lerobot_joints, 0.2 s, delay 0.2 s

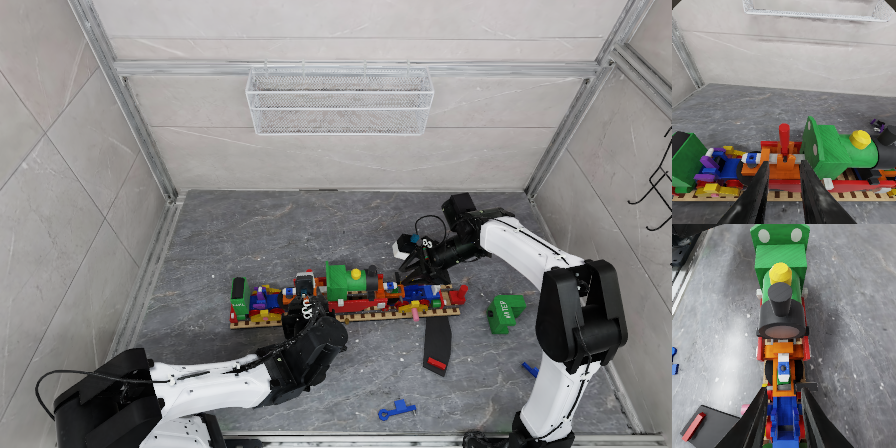R joints 13 109 82 -54 -45 -76, 349 -104 139, -4 71 -70, 100 5 0, 32. L joints -60 75 28 17 -60 -29, 279 113 176, 97 5 -26, 6 -100 5, 30. Camera -120 65 888, 64 -1 -77, 0 -100 1
{"right_j1.pos": 13.3, "right_j2.pos": 108.7, "right_j3.pos": 81.7, "right_j4.pos": -53.6, "right_j5.pos": -44.5, "right_j6.pos": -76.2, "right_grip.pos": 34, "left_j1.pos": -59.9, "left_j2.pos": 74.9, "left_j3.pos": 28.2, "left_j4.pos": 16.9, "left_j5.pos": -60.1, "left_j6.pos": -28.9, "left_grip.pos": 32}

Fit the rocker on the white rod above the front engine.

{"right_j1.pos": 12.8, "right_j2.pos": 101.5, "right_j3.pos": 72.0, "right_j4.pos": -36.7, "right_j5.pos": -39.6, "right_j6.pos": -55.3, "right_grip.pos": 34, "left_j1.pos": -59.9, "left_j2.pos": 74.9, "left_j3.pos": 28.2, "left_j4.pos": 16.9, "left_j5.pos": -60.1, "left_j6.pos": -28.9, "left_grip.pos": 33}
